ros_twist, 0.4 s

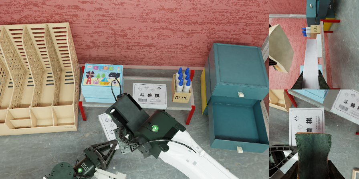R 301 -14 242, 43 16 -89, 40 -91 3, 47. L 298 40 174, 72 -70 0, 0 0 -100, 23. Camera -22 -14 925, 58 -1 -82, 2 -100 2

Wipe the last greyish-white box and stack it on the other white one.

right_twist: {linear: {x: 0.001, y: 0.000, z: -0.003}, angular: {x: 0.01, y: -0.01, z: 0.01}}
right_gripper: {position: 0.042}
left_twist: {linear: {x: 0.000, y: -0.001, z: -0.007}, angular: {x: 0.01, y: 0.01, z: 0.00}}
left_gripper: {position: 0.000}
